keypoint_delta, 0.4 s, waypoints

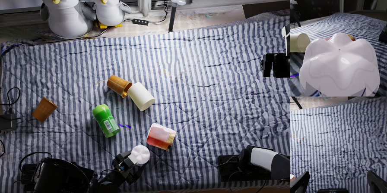R 401 774 362, -2 88 47, 100 0 3, 95. L -18 1036 115, 72 21 66, 68 2 -74, 60. Camera 1097, 0 95 32, 100 0 0

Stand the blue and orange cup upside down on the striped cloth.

R500500500495500500504500500 L500514500497499503504499497
